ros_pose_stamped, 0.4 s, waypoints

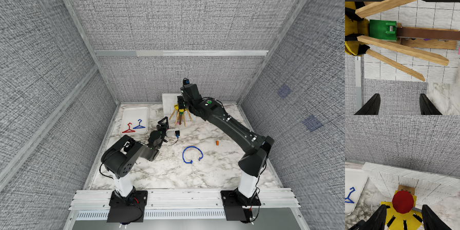R 456 0 331, 85 17 -50, 20 -98 1, 50. L 415 105 167, 95 -30 2, 1 -6 -100, 56. Camera -57 67 796, 64 0 -77, 0 -100 0
right_pose: {position: {x: 0.4555, y: 0.0000, z: 0.3306}, orientation: {x: -0.860, y: -0.091, z: -0.500, w: 0.045}}
right_gripper: {position: 0.0504}
left_pose: {position: {x: 0.4155, y: 0.1047, z: 0.1669}, orientation: {x: -0.429, y: 0.551, z: -0.588, w: 0.408}}
left_gripper: {position: 0.0563}

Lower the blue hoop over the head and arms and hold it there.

right_pose: {position: {x: 0.4474, y: -0.0005, z: 0.3291}, orientation: {x: -0.862, y: -0.101, z: -0.495, w: 0.046}}
right_gripper: {position: 0.0510}
left_pose: {position: {x: 0.3689, y: 0.0887, z: 0.1357}, orientation: {x: -0.620, y: 0.517, z: -0.483, w: 0.340}}
left_gripper: {position: 0.0571}
